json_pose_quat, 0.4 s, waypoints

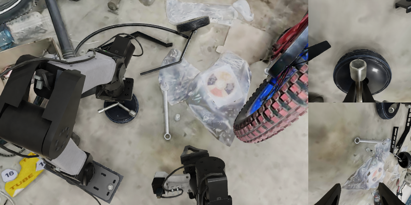R 161 -56 142, 45 38 -81, 62 52 59, 61. L 243 218 65, -2 -1 -100, 36 -93 0, 10. Camera 90 17 851, 23 11 -97, 45 -89 0
{"right": {"position": [0.161, -0.056, 0.142], "rotation": [0.128, 0.401, 0.862, 0.283], "gripper": 0.061}, "left": {"position": [0.243, 0.218, 0.065], "rotation": [0.001, 0.983, 0.185, -0.012], "gripper": 0.010}}

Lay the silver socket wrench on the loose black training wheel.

{"right": {"rotation": [0.128, 0.401, 0.862, 0.282], "gripper": 0.060}, "left": {"position": [0.247, 0.215, 0.049], "rotation": [0.001, 0.984, 0.176, -0.008], "gripper": 0.000}}
